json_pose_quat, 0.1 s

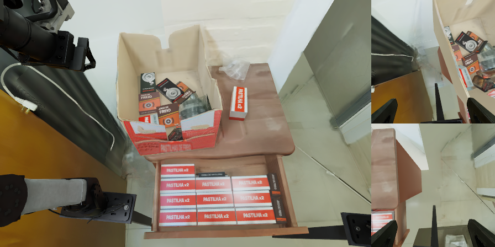R 288 -379 289, 43 4 -90, 7 -100 -2, 92. L 276 417 313, 46 -4 -89, -9 -100 0, 92. Camera -56 113 649, 48 8 -87, 9 -100 -4
{"right": {"position": [0.288, -0.379, 0.289], "rotation": [0.016, -0.975, -0.031, -0.220], "gripper": 0.092}, "left": {"position": [0.276, 0.417, 0.313], "rotation": [0.010, 0.971, -0.042, 0.237], "gripper": 0.092}}

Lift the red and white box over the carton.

{"right": {"position": [0.303, -0.312, 0.254], "rotation": [0.009, -0.981, 0.016, -0.194]}, "left": {"position": [0.284, 0.369, 0.314], "rotation": [0.040, 0.958, -0.132, 0.253]}}
